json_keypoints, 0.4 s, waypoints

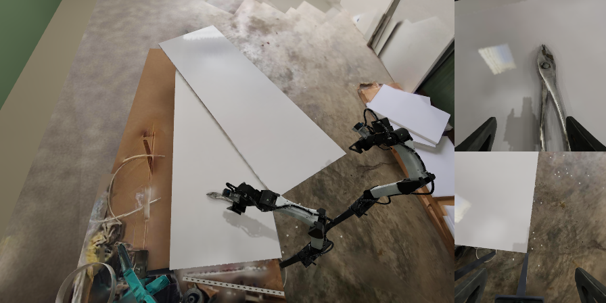R 272 -269 322, 48 2 -88, 4 -100 0, 94. L 434 503 272, 55 40 -73, 63 -78 4, 74. Camera 127 753 1402, 42 -31 -85, -59 -81 0
{"right": {"points": [214.4, -270.8, 426.8, 270.2, -211.9, 321.7, 274.4, -325.8, 321.8]}, "left": {"points": [368.0, 454.4, 360.2, 463.6, 465.8, 274.4, 404.5, 539.3, 270.3]}}

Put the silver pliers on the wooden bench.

{"right": {"points": [214.3, -270.8, 426.8, 270.2, -211.8, 321.8, 274.4, -325.7, 321.9]}, "left": {"points": [401.7, 447.3, 347.6, 493.3, 463.5, 258.1, 429.1, 533.9, 255.9]}}
